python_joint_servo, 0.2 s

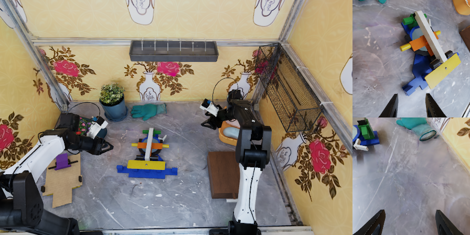R joints -5 131 108 -46 -44 -66, 523 -237 108, 33 66 -67, 92 -38 7, 67. L joints 2 87 62 -41 37 21, 337 214 154, 33 -60 -73, -53 -76 38, 37. Camera -133 -62 902, 64 -2 -76, -2 -100 1
right.servo_j([-0.094, 2.291, 1.887, -0.802, -0.774, -1.158])
right.gripper.move(0.067)
left.servo_j([0.031, 1.526, 1.076, -0.723, 0.654, 0.370])
left.gripper.move(0.037)

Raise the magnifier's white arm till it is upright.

right.servo_j([-0.048, 2.262, 1.812, -0.683, -0.948, -1.121])
right.gripper.move(0.057)
left.servo_j([0.017, 1.633, 1.165, -0.832, 0.750, 0.560])
left.gripper.move(0.036)
